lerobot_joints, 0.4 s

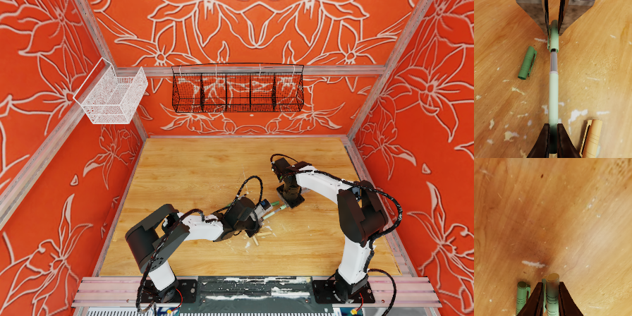R joints 27 109 77 -57 6 87, 319 -155 37, 6 -8 -99, -86 -51 -2, 16. L joints -52 97 40 14 6 5, 245 -32 40, 38 -64 -67, -86 -51 0, 9. Camera -131 54 877, 64 1 -77, 0 -100 -1
{"right_j1.pos": 27.4, "right_j2.pos": 109.3, "right_j3.pos": 77.4, "right_j4.pos": -57.0, "right_j5.pos": 6.0, "right_j6.pos": 87.0, "right_grip.pos": 17, "left_j1.pos": -52.1, "left_j2.pos": 96.9, "left_j3.pos": 40.5, "left_j4.pos": 13.9, "left_j5.pos": 5.8, "left_j6.pos": 5.1, "left_grip.pos": 9}

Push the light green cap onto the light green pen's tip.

{"right_j1.pos": 32.5, "right_j2.pos": 109.3, "right_j3.pos": 77.4, "right_j4.pos": -57.2, "right_j5.pos": 5.5, "right_j6.pos": 91.7, "right_grip.pos": 0, "left_j1.pos": -51.3, "left_j2.pos": 97.5, "left_j3.pos": 39.2, "left_j4.pos": 17.5, "left_j5.pos": 6.8, "left_j6.pos": 5.6, "left_grip.pos": 0}
